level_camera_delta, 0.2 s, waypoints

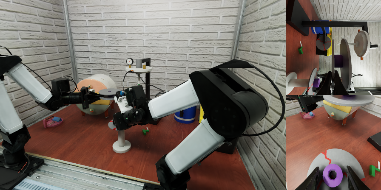R -100 325 603, -53 50 69, 79 0 61, 49. L -212 260 735, 98 1 20, 0 -100 1, 4. Camera 462, 0 32 95, 100 0 0

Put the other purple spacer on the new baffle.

R500500500500500500493 L500500500500500500496
